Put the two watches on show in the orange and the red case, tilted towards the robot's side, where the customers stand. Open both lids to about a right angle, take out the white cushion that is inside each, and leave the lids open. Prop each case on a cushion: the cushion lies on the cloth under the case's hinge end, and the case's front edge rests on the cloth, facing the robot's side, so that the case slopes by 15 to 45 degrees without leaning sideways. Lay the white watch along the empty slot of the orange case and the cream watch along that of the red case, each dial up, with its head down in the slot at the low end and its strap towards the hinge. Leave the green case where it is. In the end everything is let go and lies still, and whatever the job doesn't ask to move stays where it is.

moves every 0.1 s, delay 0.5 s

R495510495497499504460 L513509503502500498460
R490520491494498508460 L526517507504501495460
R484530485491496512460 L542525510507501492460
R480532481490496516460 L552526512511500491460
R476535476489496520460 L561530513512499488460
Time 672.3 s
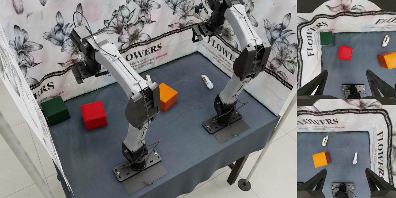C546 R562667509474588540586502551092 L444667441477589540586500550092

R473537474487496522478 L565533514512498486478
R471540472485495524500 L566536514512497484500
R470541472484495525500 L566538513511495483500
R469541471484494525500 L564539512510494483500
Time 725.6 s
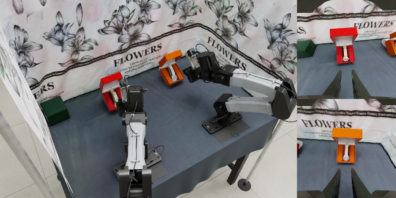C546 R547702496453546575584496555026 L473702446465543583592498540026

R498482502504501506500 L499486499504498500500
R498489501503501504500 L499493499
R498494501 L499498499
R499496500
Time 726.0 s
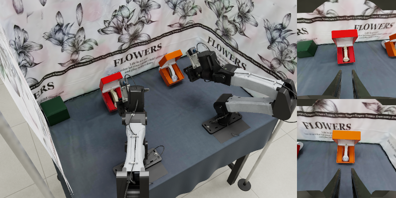C546 R547700496454545576584496554026 L473700445464542583591497542026

R500497501
hold
hold
hold
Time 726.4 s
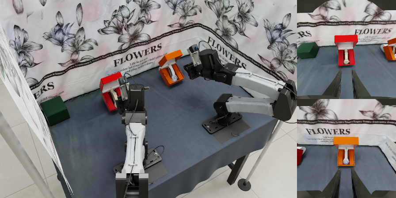C546 R546696496453541578585498553026 L472697445462540583590495544026

hold
hold
hold
hold
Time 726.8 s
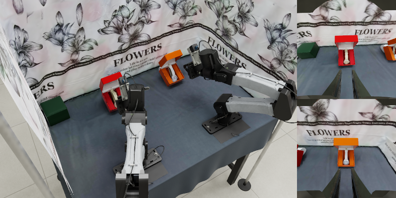C546 R546696497453540578585499552026 L472697445462539584590495543026

hold
hold
hold
hold
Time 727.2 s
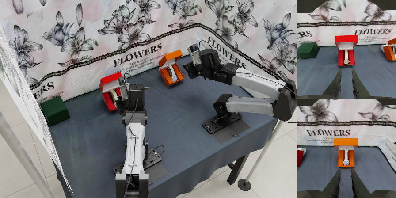C546 R546696497453540578585499552026 L472697445462539584590495543026

hold
hold
hold
hold
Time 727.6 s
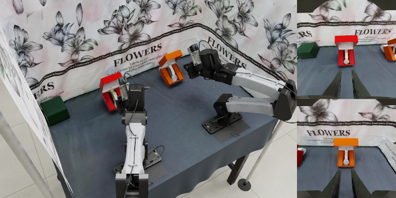C546 R546696497453540578585499552026 L472697445462539584590495543026

done
